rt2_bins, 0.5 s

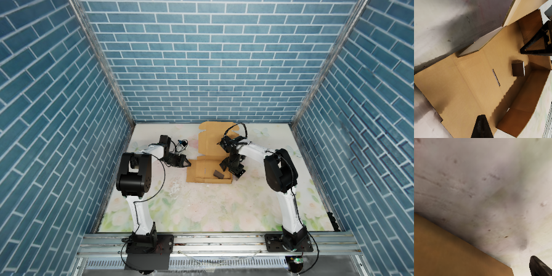R 334 -82 20, -14 4 -99, -69 -72 7, 85. L 377 154 54, 8 -74 -67, -41 -64 66, 0. Camera -121 66 888, 64 -1 -77, -1 -100 1

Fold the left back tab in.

0 128 128 129 128 129 128 18 130 137 122 120 169 161 255
